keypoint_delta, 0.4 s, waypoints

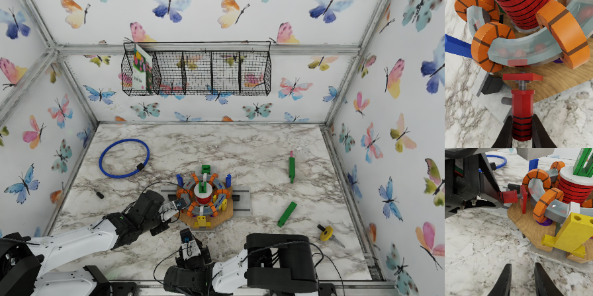R -110 830 276, -31 42 85, 94 -1 34, 28. L -195 820 371, 26 78 57, 45 43 -78, 21. Camera 883, 0 78 63, 100 0 0

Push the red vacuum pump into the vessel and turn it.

R500500500495500498504500501 L503501502490491515509509483
